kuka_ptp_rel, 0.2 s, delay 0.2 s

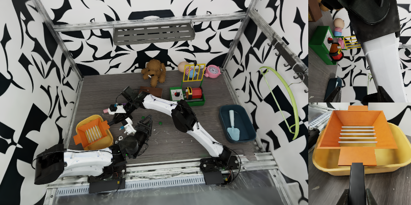R joints 52 148 131 -34 -51 -45, 267 257 111, -39 78 -49, 90 44 -1, 20. L joints -78 55 15 40 -45 -90, 189 56 236, 86 -50 -1, 1 -1 100, 45. Camera -181 50 940, 56 -3 -83, -8 -100 -2

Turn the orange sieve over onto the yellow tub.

R: PTP_REL {A1 -0.04, A2 2.35, A3 1.22, A4 0.24, A5 -0.29, A6 -0.72}
R: GRIP(0.0)
L: GRIP(45.2)
